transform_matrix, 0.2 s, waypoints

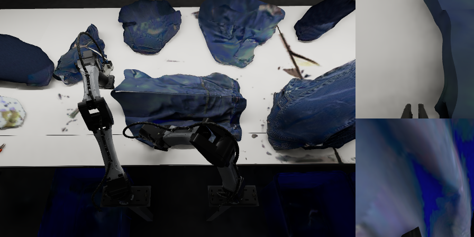R 275 73 19, 51 1 -86, 84 -21 50, 0. L 530 352 104, 30 -18 -94, -16 -98 13, 9. Camera -184 0 952, 52 0 -85, 0 -100 -1
right matrix: 0.178 0.840 0.512 0.275 0.977 -0.212 0.008 0.073 0.116 0.499 -0.859 0.019; gripper: 0.000
left matrix: 0.941 -0.164 0.296 0.530 -0.114 -0.977 -0.177 0.352 0.318 0.133 -0.939 0.104; gripper: 0.009

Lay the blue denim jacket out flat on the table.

left matrix: 0.940 -0.177 0.292 0.528 -0.124 -0.974 -0.189 0.350 0.318 0.142 -0.937 0.106; gripper: 0.003
